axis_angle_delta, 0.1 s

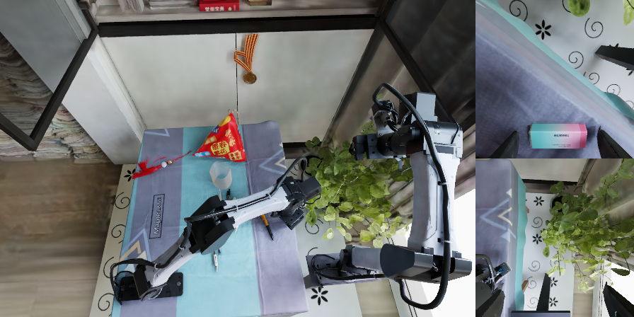R 276 -358 303, 47 1 -88, 1 -100 -1, 92. L 194 -144 19, 5 -8 -100, -81 -59 1, 72. Camera -95 32 933, 51 -3 -86, -8 -100 -1

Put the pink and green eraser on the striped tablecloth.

left position: -0.1 0.2 -0.4; rotation: 0.85 0.23 0.48 0.8; gripper: 7.1
